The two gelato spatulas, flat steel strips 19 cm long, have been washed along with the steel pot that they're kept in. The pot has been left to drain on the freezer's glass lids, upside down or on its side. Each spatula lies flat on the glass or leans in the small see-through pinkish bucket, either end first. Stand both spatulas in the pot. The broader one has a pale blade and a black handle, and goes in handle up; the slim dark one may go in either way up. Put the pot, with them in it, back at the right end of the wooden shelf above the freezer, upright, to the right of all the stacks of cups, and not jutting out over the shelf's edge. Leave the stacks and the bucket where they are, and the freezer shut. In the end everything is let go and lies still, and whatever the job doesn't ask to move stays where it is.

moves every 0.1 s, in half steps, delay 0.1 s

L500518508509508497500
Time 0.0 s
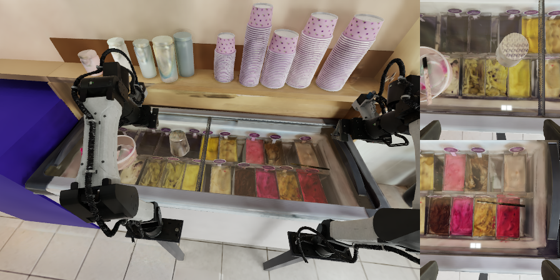C550 R620612347502588547600503492094 L445611364503588548600501492094

L501534516514516495500
L504552527527526491500
L509544541543534490500
L513540551554542487500
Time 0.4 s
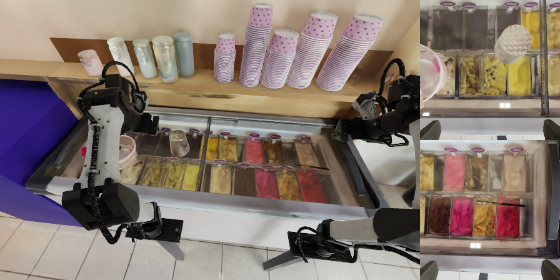C550 R620612347502588547600503492094 L444622363508588547599498488094

L517532561560546487500
L517530567563548487500
L518526568564550489500
L518524565565550490500
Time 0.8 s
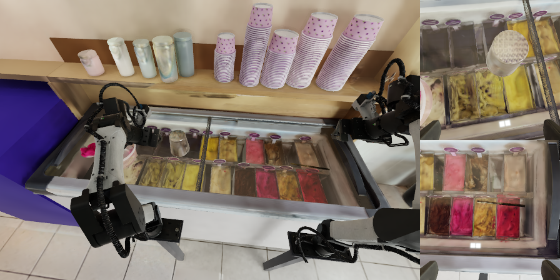C550 R620612347502588547600503492094 L444636368523578558596492473094

L518520565567550492500
L518524563565550490500
L516530563564550489500
L514530555561548489500
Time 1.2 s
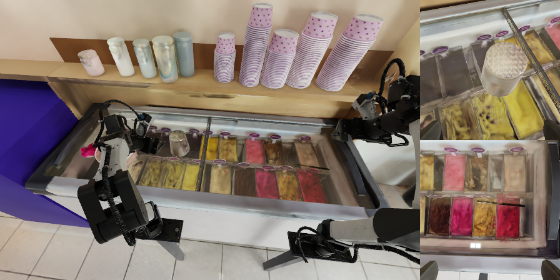C550 R620612347502588547600503492094 L444647374540562567589493454094

L514520550558546491500
L515504541554540495500
L515496536548534495500
L516494526540530495500
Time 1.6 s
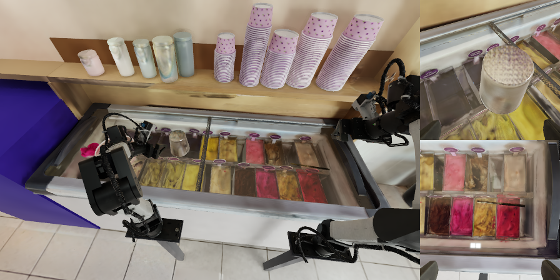C550 R620612347502588547600503492094 L445657380554547569580498439094

L515496519533526494500
L514498514526522495500
L514498509523518495500
L517498506517516495500
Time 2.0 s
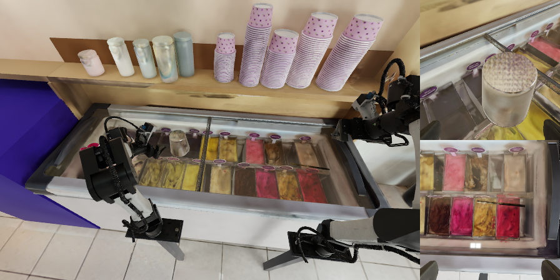C550 R620612347502588547600503492094 L446659384561539569574504433094

L520498503511516495500
L524498505509516495500
L521498505506514494500
L518492505506514494500
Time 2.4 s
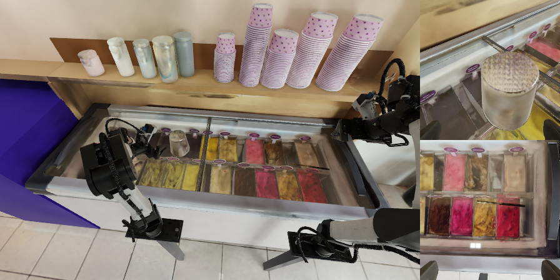C550 R620612347502588547600503492094 L447660385563537568572505431094

L517486503507512496500
L513482505509510495500
L513482505509510495500
L513482505509510495500
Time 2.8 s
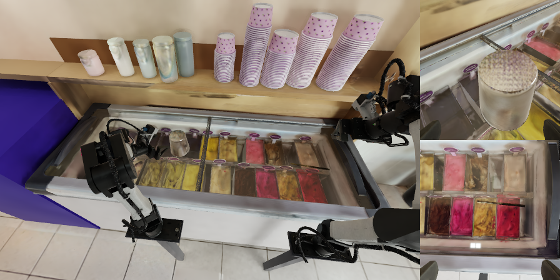C550 R620612347502588547600503492094 L447661384564537567571505430094

L510484504507508496500
L507488504506506497500
L503492503
hold
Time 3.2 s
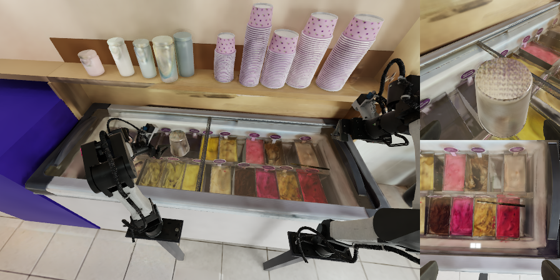C550 R620612347502588547600503492094 L449659385567533566569505427094

hold
hold
hold
L514510509497504500500
L528516518493510498500
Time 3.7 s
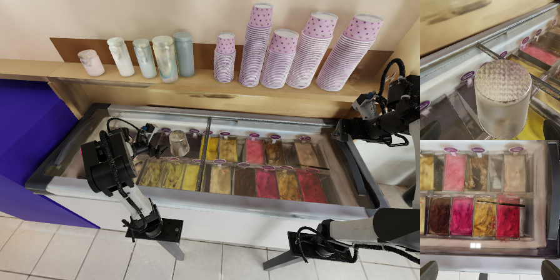C550 R620612347502588547600503492094 L449659385568532566568506427094

L543524528492516497500
L549528531490516496500
L543528525489514497500
L538524519489512497500
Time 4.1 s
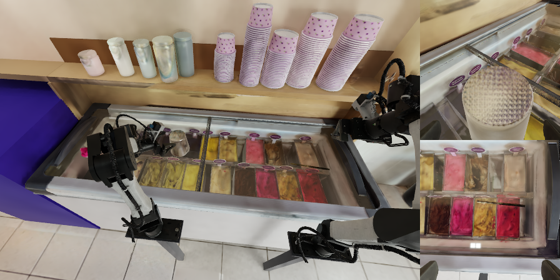C550 R620612347502588547600503492094 L456663389575533558560503420094

L526518519492508497500
L524518513492506497500
L521522508490506498500
L518518507492504497500
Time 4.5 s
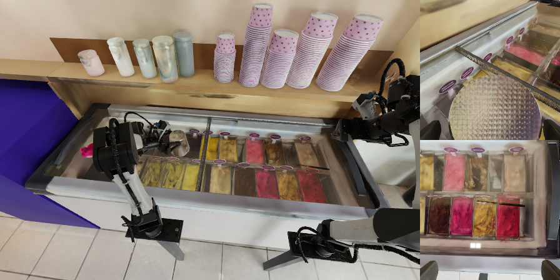C550 R620612347502588547600502492094 L461665393579534552555501416094

L515514507493504498500
L514514506493502498500
L508510503493502498500
L504508502493500498500
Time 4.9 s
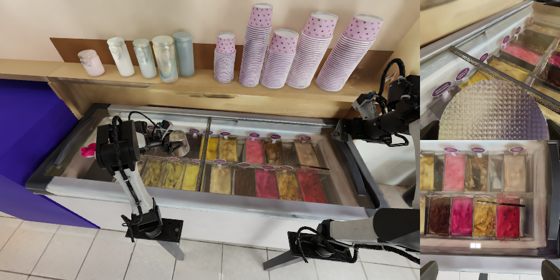C550 R620612347502588547600502492094 L464667394580534549552500415094

L500506500494498500500
L502506496493498498500
L500508494493498498476
L500508494493498498476
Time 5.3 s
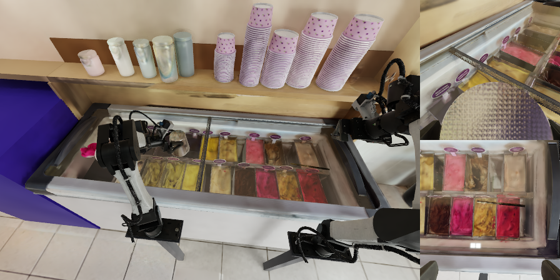C550 R620612347502588547600502492094 L464667395581534549552500414089

L500508494493498498486
L500508494493498498488
L500508494493498498488
L499508496493498498488
L500488497500498500490
L499468499506498503490
L501442499514498506490
L506416497521498510490
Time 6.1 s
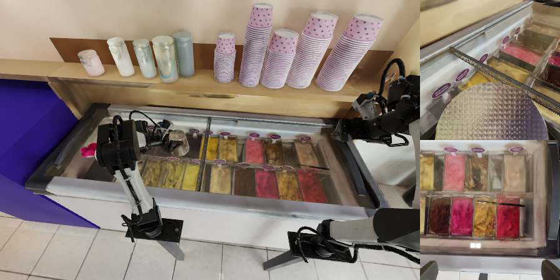C550 R620612347502588547600502492094 L464667395580534549552499415083

L524402488522502523490
L543400478521506533490
L556412471515508541490
L556420471513508546490
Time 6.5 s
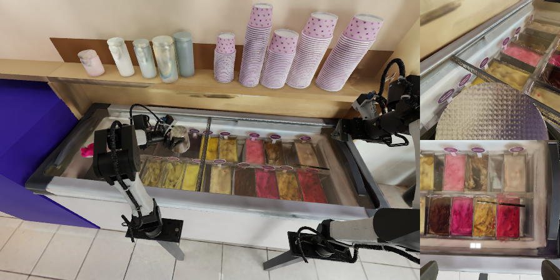C550 R620612347502588547600502492094 L469657392578540549551507414083

L550422474513506548490
L546422476514506550490
L544426474514504553490
L544430474516504554490
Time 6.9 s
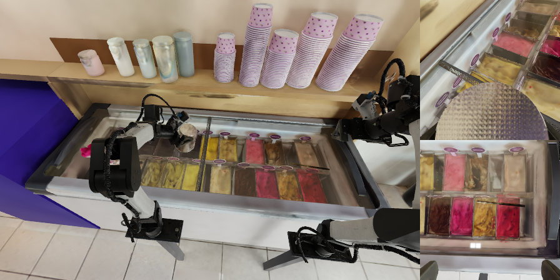C550 R620612347502588547600502492094 L480649387571555544542517411083

L543438473516504554490
L542444474517504556490
L542452474519502557490
L543458475520502558490
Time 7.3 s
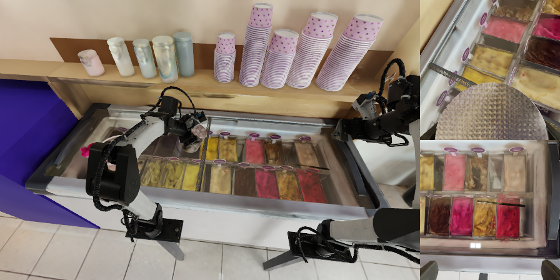C550 R620612347502588547600502492094 L492646381558572539530525408083

L542464477521502557490
L539470482521500557490
L536486488520496556490
L535502494517494556490
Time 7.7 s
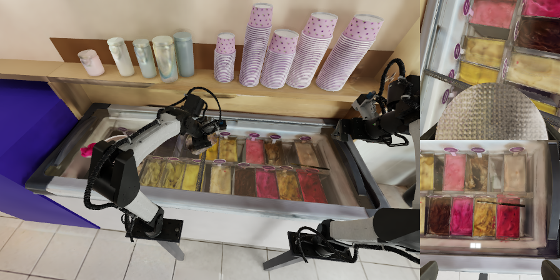C550 R620612347502588547600502492094 L504644373540584537513535407083

L531514495514494553490
L528516498516492551490
L527516502519494546490
L527518502520494544490
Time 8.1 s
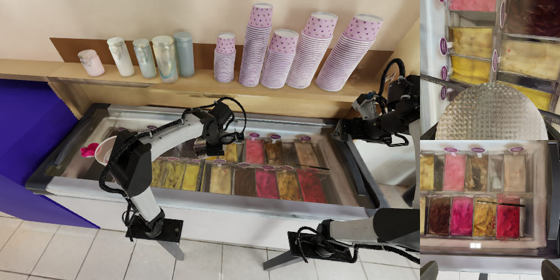C550 R620612347502588547600502492094 L513651367519592535499536407083

L525524503520494541490
L527528505519496540490
L527530505519496540490
L527530505519498540490
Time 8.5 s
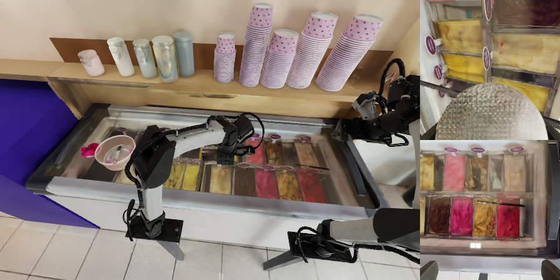C550 R620612347502588547600502492094 L521661363501593536489536407083

L528530503520498539490
L525530501519500540490
L521530502518500539490
L514524506516500537490
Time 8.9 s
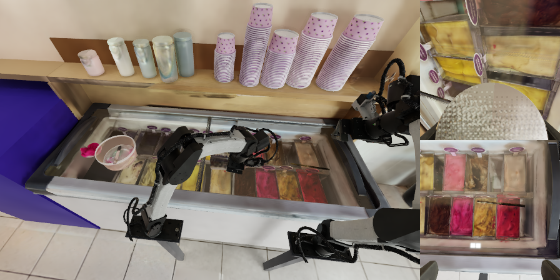C550 R620612347502588547600502492094 L530672360487592538481535408083

L498508510516500531490
L486502514515500527490
L478500518512500524490
L480502519512500521490
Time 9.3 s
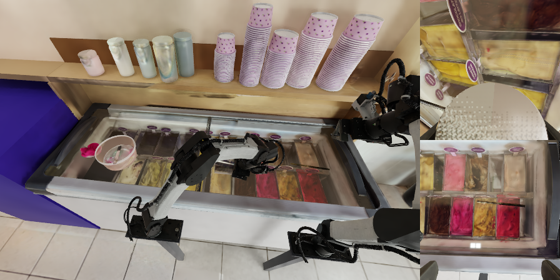C550 R620612347502588547600502492094 L533679358478590538477533409083

L481496518512500519490
L481494518512502519490
L483492517511502517490
L484498515510502516490
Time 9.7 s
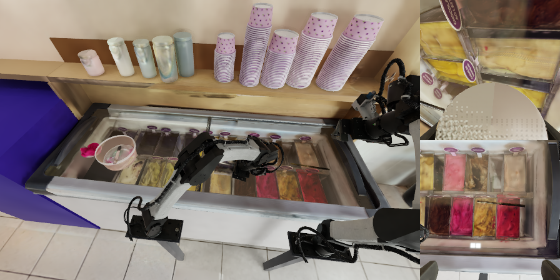C550 R620612347502588547600502492094 L533682358474589538476533409083

L484500515508502517490
L484504515507502516490
L486508514507502516490
L484506512505502514490
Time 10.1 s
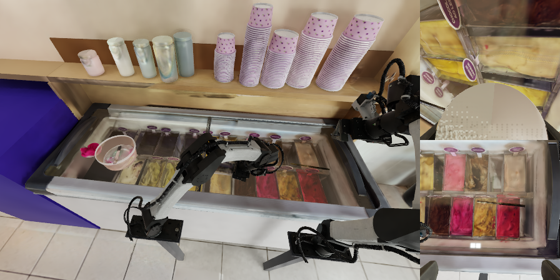C550 R620612347502588547600502492094 L533683359472587539475533409083

L486504511505502511490
L486502511505502511490
L486500511504502510490
L487500510504502510490
L487500510504502510490
L487500510504502510490
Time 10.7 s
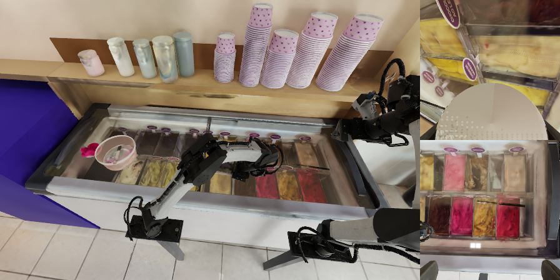C550 R620612347502588547600502492094 L532683359470587540474533409083

L489498508503500509490
L490498507504502507490
L490496504503502506490
L491498503
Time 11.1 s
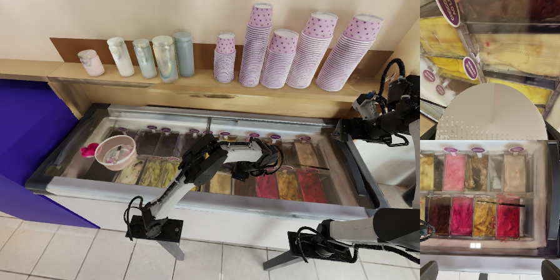C550 R620612347502588547600502492094 L532684360469586541473533410083

L493498501
L494498500
L494498500
L496498498
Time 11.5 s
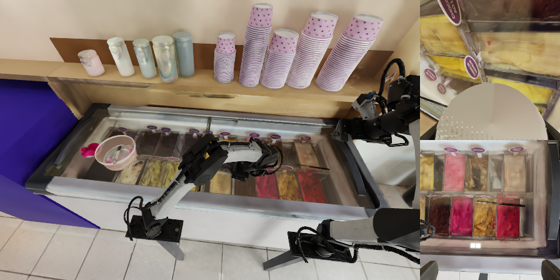C550 R620612347502588547600502492094 L532684360468585542473534410083

L494498497
L494498497
L496498498
L497498497
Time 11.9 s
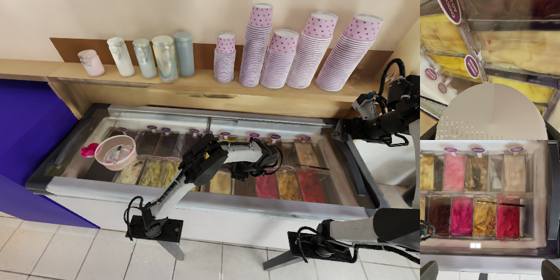C550 R620612347502588547600502492094 L532683360468585542472534410083

L499498496
L497498497
L497498497
L497500497
L499500496
L499498496
L497500497
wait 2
L500498497499500499514
L503500497499500499512
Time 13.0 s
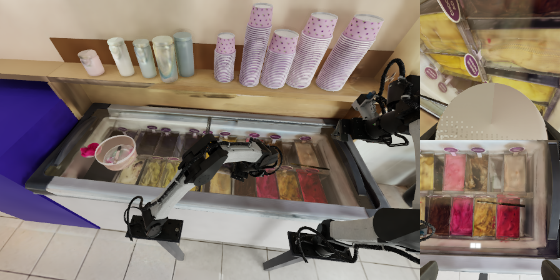C550 R620612347502588547600502492094 L531684360467584542471534410083

L504498499499500499509
L513494502
L514494503500498494500
L511494503500498494500
R483510502499492499500 L518478496502502490500
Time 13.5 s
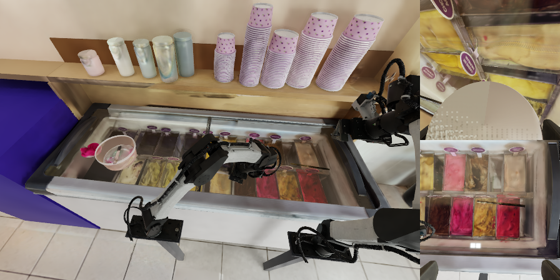C550 R620612347502588547600502492094 L530684359465584542470532410093

R465518506497486497500 L526462486505504487500
R443530510496476493500 L532440478507508482500
R432532513497472491500 L539418468510510476500
R432532513500472489500 L539404465510512473500
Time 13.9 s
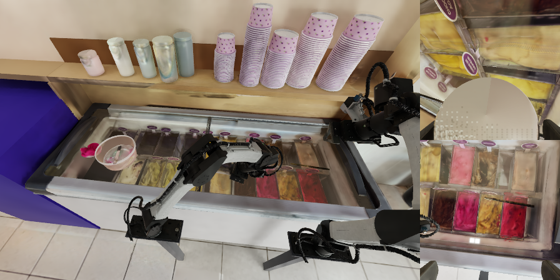C550 R612616348497590543600503502094 L532680358469585543470534411093

R435528513502472487500 L529406464509510475500
R437526513505472487500 L502426476508500479460
R437524516505474487500 L481442485506492480460
R437528516503474489500 L451460498503476483460
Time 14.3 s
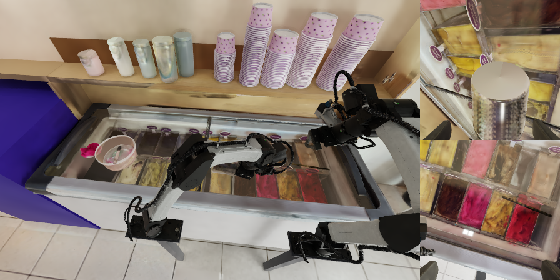C550 R599623350492592538598500521094 L536666354482586548470542414064

R436528520503472489500 L436470509502462482480
R437534521500472489500 L425474517502454479490
R436540523499472487500 L417476524502448479500
R434546524497472486500 L418476521502448479500
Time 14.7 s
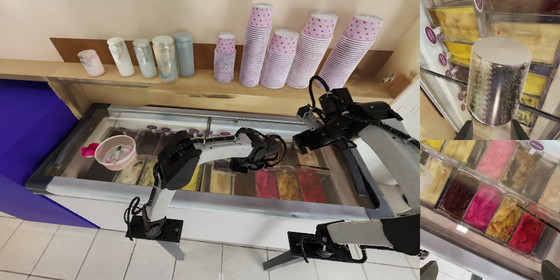C550 R587627351488592537592496538094 L526661354480587546486543411035

R433546523497470486500 L420476518502448479500
R433544525499470487500 L420478515500448477500
R433544525499470487500 L420480515500448477500
R432544524499468487500 L420478515502448479500
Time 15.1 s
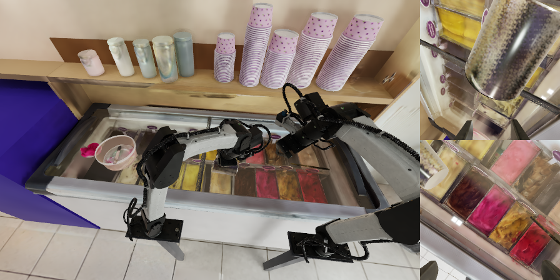C550 R574634353487594532584494554094 L513658358476588540511543411035

R430546523499468487500 L422480517502448479500
R430544523499468487500 L422482514502448479500
R429540524499466487500 L420484515502448479500
R427536525500466489500 L422486514500450480500
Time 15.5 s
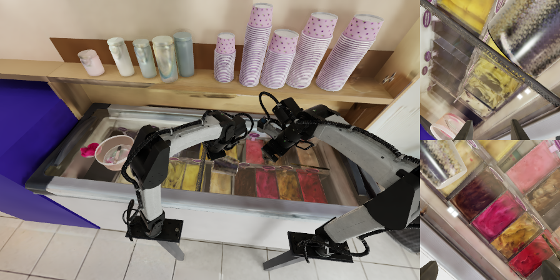C550 R563643354486596525573493568094 L499654361473591533537541417035

R426528530502466490500 L423488515500450480500
R424524531503466492500 L423490515500452480500
R423524529503466492500 L422494514502452482500
R422528525502464493500 L423496513502452482500
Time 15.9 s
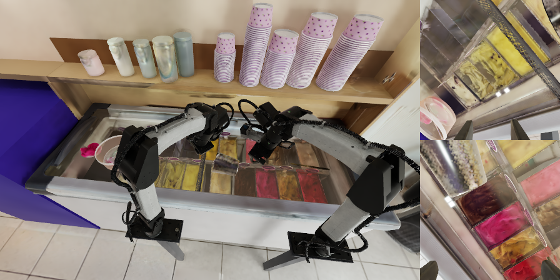C550 R551650356487597519559492580094 L486652365473593525559537429035

R420530524500464492500 L425498514503452480500
R422532522500464492500 L426502515503452480500
R420532521499464493500 L425504517503452480500
R430536517497466491500 L427504520503452480500
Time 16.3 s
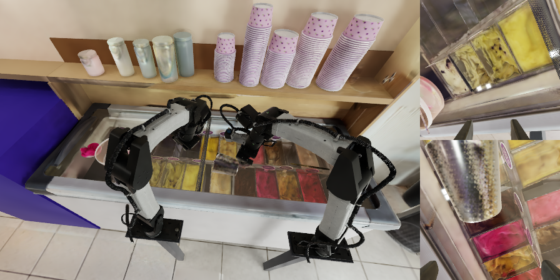C550 R538656359487598516544492590094 L472651367474595518578532445035

R436536514495468491500 L429506521503454480500
R462536506493478490500 L430504523503454480500
R482536498490486490500 L430504523506454480500
R500524492490492490500 L432504527506454480500
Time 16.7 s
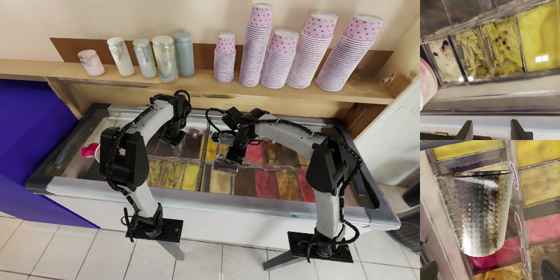C550 R528661363487598514531491595094 L458652370477597510591525466035

R502512493493496493500 L433502531506454480500
R503506492494498494500 L430504537506458483500
R504504490494498494500 L428510541506460483500
R504504490494498494500 L431518538503464486500
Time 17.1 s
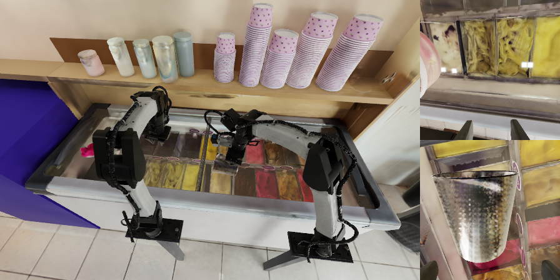C550 R528663363488598513529491595094 L444651372482598506598519489035

R504504490494498494500 L431522538503466486500
R504506490494498494500 L428522541505470487500
R503506492496498496500 L428522541505472487500
R502504493 L427526542504476490500
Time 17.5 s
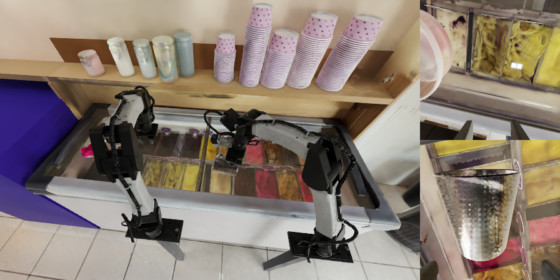C550 R528663362489599511529492595094 L432653375487599502599513507035

R502502496 L426528544506482492500
L427530542506486492500
L423532544507490493500
L420534546509492495500
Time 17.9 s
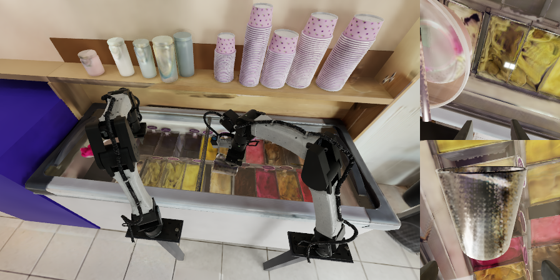C550 R528664362490599510528493596094 L419657378490600499598510519035

L421534548509492495500
L418536551510492496500
L415536553510492496500
L418536551509492497500
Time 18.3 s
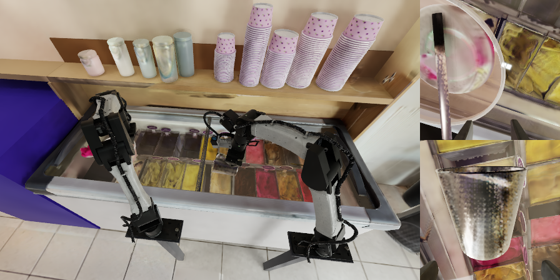C550 R528664362490599510528493596094 L407660381493600498596507525035

L420536546509494497500
L430534540507494496500
L440532533504496496500
L451528527504496496500
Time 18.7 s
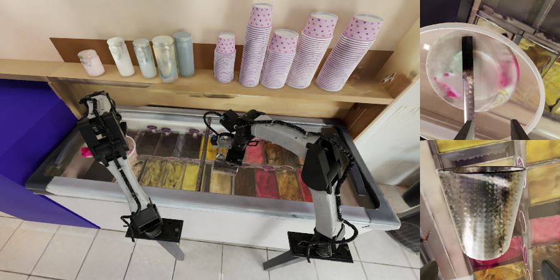C550 R528664362490599510528493596094 L395664386494600500595506531035

L463528522503498494500
L477524516
L480524517502498496500
L481524515
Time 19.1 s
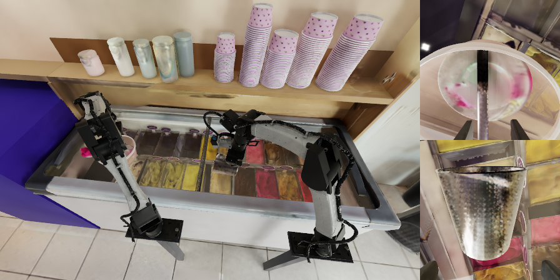C550 R528664362490599510528493596094 L389665388494600501594505533035

L477526516
L476526515502498496500
L476526515
L476526515502496496500
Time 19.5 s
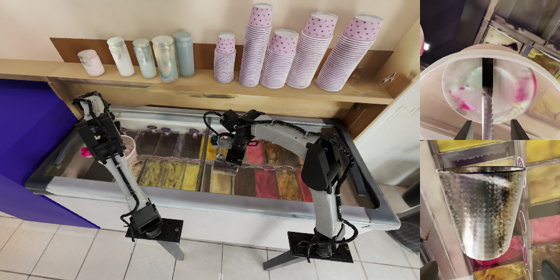C550 R528664362490599510528493596094 L387666389494600500594505533035

L483524514
L488524511
L493522510
L494522511
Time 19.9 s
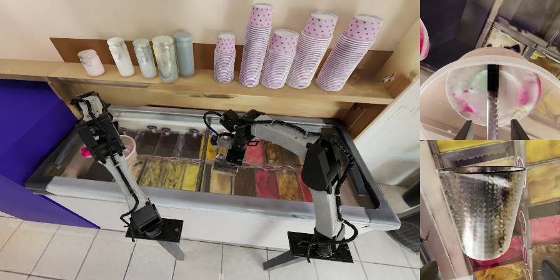C550 R528664362490599510528493596094 L385667389495600500594505534035

L494522511
L493522513
L494518511
L493512510
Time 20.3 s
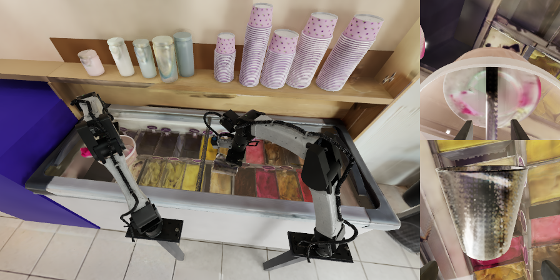C550 R528664361491599510528493596094 L385668389497600499594504535035

L493502510
L494498511
L494498511
L494500508
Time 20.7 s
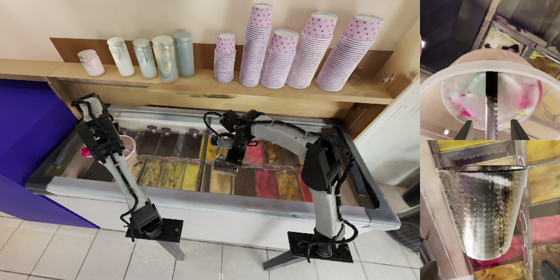C550 R528664361491599510528493596094 L385669389497600499594503535035

L497502506
L498502504
hold
hold
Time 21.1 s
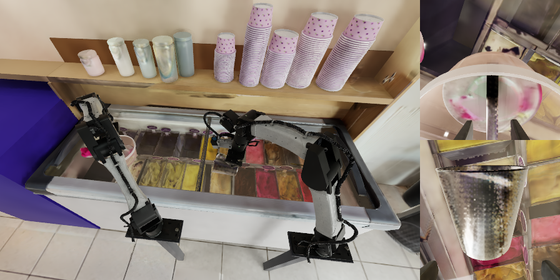C550 R528664361491599510528493596094 L384669390497600501594503535035

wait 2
R490512504499500499500 L502518496497500497500
R481526507497500497500 L502534496493500496500
R481548507492500494500 L502556493489500491500
R483566508489500491500 L503568492485500490500
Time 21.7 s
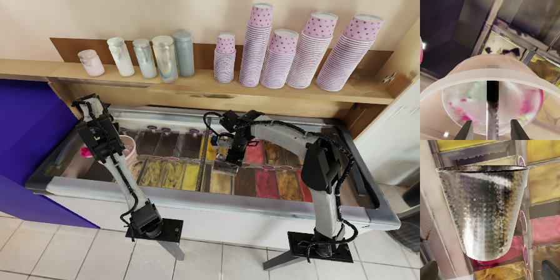C550 R528665361491599509528494596094 L384672390497600500594503535035

R487558507490500493500 L502552493489500491500
R490548507493500493500 L500536494493500496500
R489538508496500496500 L499522496494500497500
R487530510 L497512497
